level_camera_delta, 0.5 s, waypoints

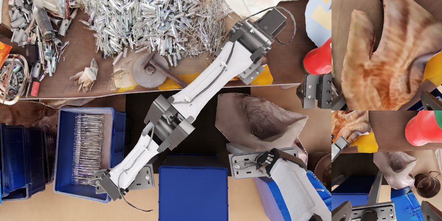R 299 499 83, 1 98 20, 100 -1 0, 91. L 147 667 201, 10 99 10, 68 0 -74, 92. Camera 699, -13 99 8, 99 13 0

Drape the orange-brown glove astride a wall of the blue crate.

R500500500500500500501 L505519503500502499500
